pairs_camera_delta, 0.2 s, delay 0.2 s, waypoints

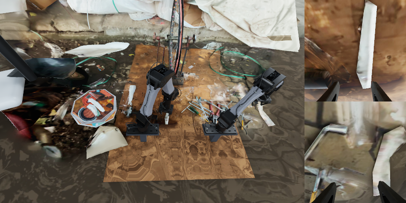R 825 21 1232, 5 59 80, 100 -5 -3, 66. L 101 96 1217, -3 64 76, 97 20 -14, 52. Camera 1057, 0 -62 -78

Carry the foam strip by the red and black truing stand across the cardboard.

R: position x=+37 y=+18 z=+1 rotation rx=-2.6 ry=-2.5 rz=+1.0 grip=+1 | L: position x=+13 y=-9 z=+3 rotation rx=+1.5 ry=+1.1 rz=-1.2 grip=-1
